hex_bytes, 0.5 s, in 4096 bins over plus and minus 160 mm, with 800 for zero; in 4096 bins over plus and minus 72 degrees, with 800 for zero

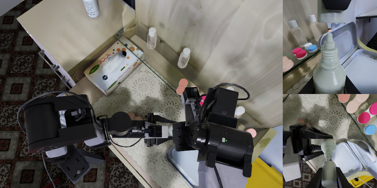R 115 599 94, -11 96 24, 99 9 9, 23. L 98 698 118, 99 12 0, -3 21 -98, 43. Camera 798, -1 95 32, 100 1 0

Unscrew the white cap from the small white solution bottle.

8078008C48007FD7FCE768178038008087FC7F9ABE
